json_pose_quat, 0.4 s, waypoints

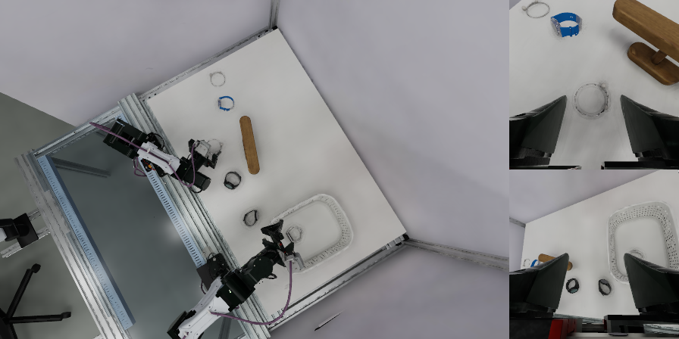R 302 -240 350, 93 9 -36, -6 -93 -37, 85. L 227 205 55, 85 40 -34, 44 -90 2, 84. Camera 246 -106 1397, 7 10 -99, 86 -51 1
{"right": {"position": [0.302, -0.240, 0.350], "rotation": [0.140, -0.815, 0.129, -0.547], "gripper": 0.085}, "left": {"position": [0.227, 0.205, 0.055], "rotation": [0.120, -0.796, -0.189, -0.562], "gripper": 0.084}}

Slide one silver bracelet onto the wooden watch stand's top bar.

{"right": {"position": [0.302, -0.241, 0.351]}, "left": {"position": [0.227, 0.208, 0.030], "rotation": [0.130, -0.800, -0.183, -0.557], "gripper": 0.085}}
